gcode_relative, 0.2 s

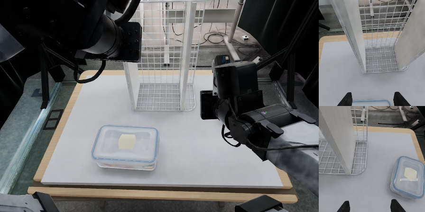R 301 -175 185, 82 -1 -58, 2 -100 4, 50. L 302 52 344, 77 -7 -63, -9 -100 0, 51. Camera -64 -32 569, 66 2 -75, 1 -100 -1

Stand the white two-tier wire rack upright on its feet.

T1 G91 G1 X2.9 Y9.0 Z-6.8 A-0.1 B-3.7 C-0.3 S49.7
T2 G91 G1 X7.0 Y-23.8 Z5.0 A-0.1 B-3.4 C0.2 S50.4
